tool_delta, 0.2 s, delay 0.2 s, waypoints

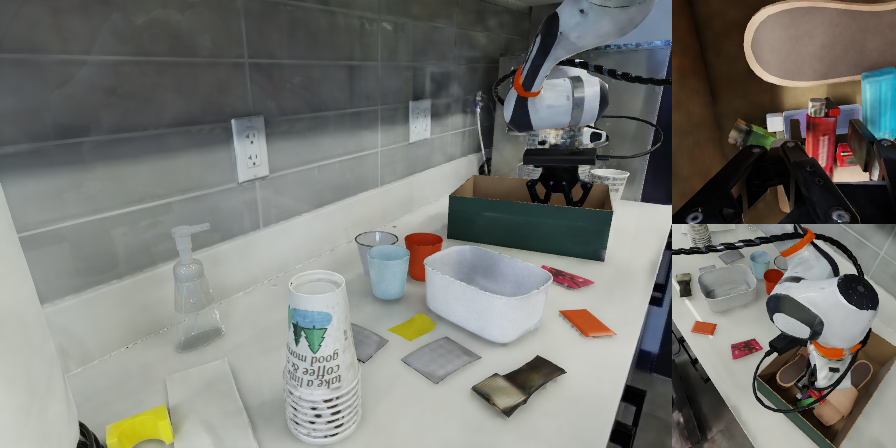R 510 320 925, 8 100 -3, -81 8 58, 36. Camera 373, -1 32 95, 100 4 0

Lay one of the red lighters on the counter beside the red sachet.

R499500506500500500499
